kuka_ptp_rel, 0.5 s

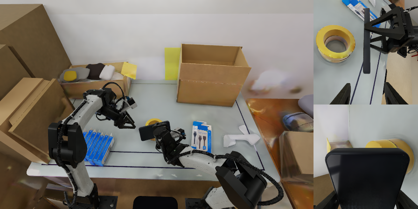R joints 46 82 39 11 25 104, 325 -30 132, 84 26 -48, -46 -16 -88, 79. L joints -6 106 92 -78 51 55, 324 101 188, -10 -77 -63, -84 -27 47, 48. Camera -128 -42 850, 66 3 -75, 3 -100 -1

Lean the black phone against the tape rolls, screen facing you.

R: PTP_REL {A1 0.05, A2 -0.05, A3 0.04, A4 0.04, A5 0.30, A6 0.36}
R: GRIP(37.7)
L: PTP_REL {A1 -5.56, A2 -0.58, A3 -5.64, A4 11.23, A5 -0.35, A6 -7.73}
L: GRIP(47.2)
